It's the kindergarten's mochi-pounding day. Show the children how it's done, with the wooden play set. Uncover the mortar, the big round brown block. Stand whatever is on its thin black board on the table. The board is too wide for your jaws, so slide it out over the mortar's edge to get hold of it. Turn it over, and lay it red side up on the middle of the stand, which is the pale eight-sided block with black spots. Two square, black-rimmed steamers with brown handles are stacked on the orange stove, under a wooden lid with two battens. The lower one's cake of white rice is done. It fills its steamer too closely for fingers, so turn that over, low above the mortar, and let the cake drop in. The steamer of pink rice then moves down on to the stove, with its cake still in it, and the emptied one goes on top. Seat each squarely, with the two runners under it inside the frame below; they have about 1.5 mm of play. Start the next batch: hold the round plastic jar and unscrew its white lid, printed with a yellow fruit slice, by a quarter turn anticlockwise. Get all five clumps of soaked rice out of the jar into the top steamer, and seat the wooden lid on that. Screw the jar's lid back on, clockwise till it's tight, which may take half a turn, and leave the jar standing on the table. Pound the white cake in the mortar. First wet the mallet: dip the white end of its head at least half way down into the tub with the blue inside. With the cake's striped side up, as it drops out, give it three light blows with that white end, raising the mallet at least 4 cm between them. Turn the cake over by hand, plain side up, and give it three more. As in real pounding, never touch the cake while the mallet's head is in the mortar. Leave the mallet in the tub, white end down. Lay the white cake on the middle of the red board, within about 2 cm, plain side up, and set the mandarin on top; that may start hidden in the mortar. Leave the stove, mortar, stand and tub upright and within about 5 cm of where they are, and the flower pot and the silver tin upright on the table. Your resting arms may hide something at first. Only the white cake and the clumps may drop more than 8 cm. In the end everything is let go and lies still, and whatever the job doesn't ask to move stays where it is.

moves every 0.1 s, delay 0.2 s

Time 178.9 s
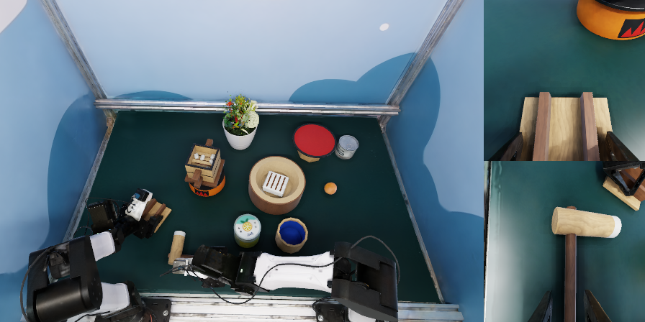C556 R473712302446578531505467594030 L428723344537564567588500452075

hold
hold
hold
R496505503 L500500499500500499460
R492510507501501500500 L500500499500500500460
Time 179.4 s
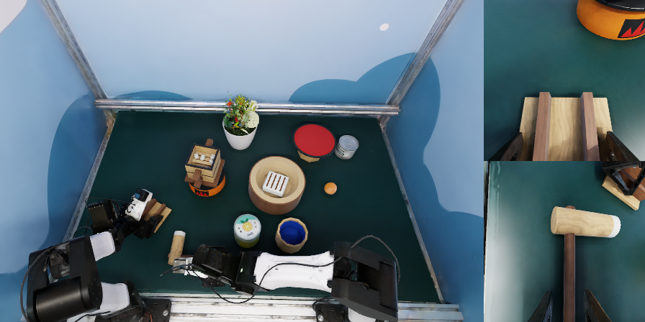C556 R473712302446578531506467594030 L428723344537564567588500452075

R484520511 L500500499500500500460
R478525513 L500500499500501500460
R476522513 L499500499500500500460
R477516511501501503500 L500500499500500500460
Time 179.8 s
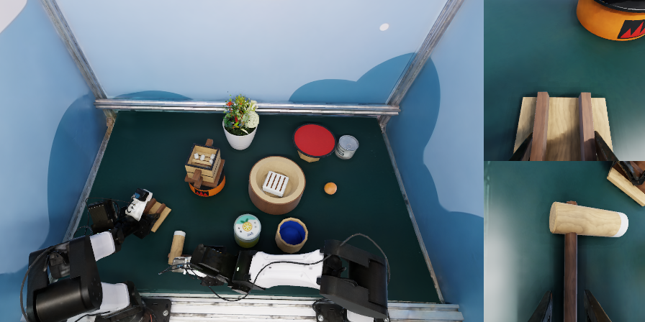C556 R471718304448579531506467594030 L428723345537564567588500452050

R482505507501500504500 L500492501
R490501503 L499485503501501501490
R497502501 L499481504
R498501500 L499477506503501501490
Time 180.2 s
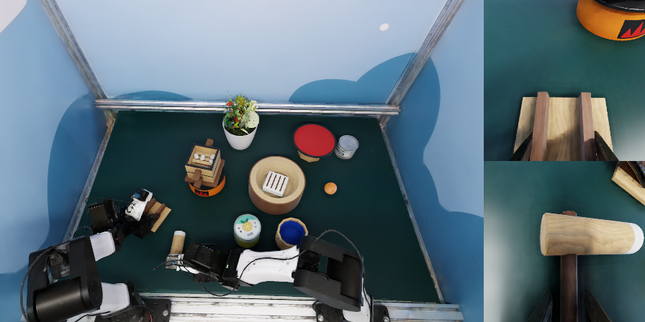C556 R466723307447578532507466594030 L428723344537564567588499452050

R498501500 L499475509504501500490
R498501500 L500478508505501500490
R499501500 L501479507504502500490
L502479505504502500490
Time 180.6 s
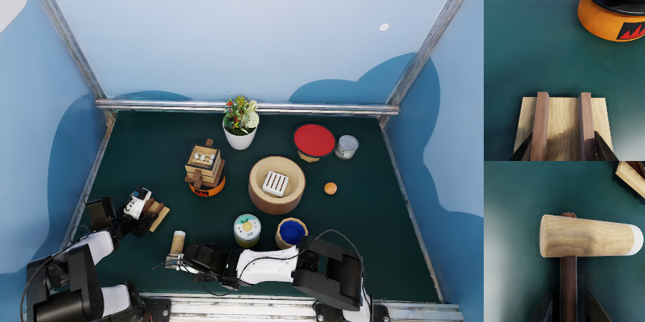C556 R465723308446578532507466594030 L428720344536566566588499453050

L502477505504502499490
L502476505504501499490
L502479505504501499490
L502482506505502499490
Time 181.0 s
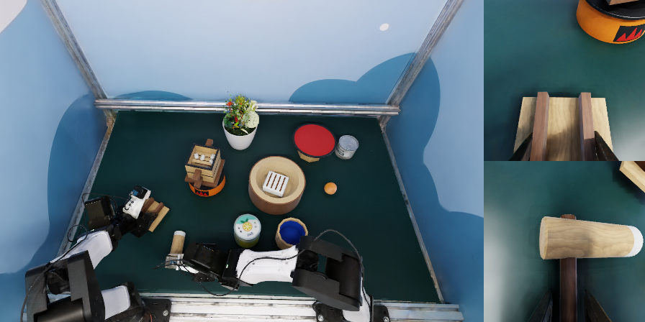C556 R465723308446578532507466594030 L428718343536567565588499453050

L501484507505501499490
L501484508505501500490
L501484508505502500490
L500484509506501500490
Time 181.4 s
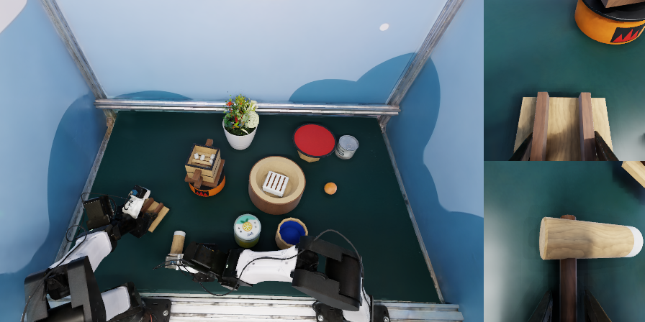C556 R465723308446578532507466594030 L428717342536567565588498453050

L500485508506501500490
L502489506504502499490
L502493504503502499490
L503496503
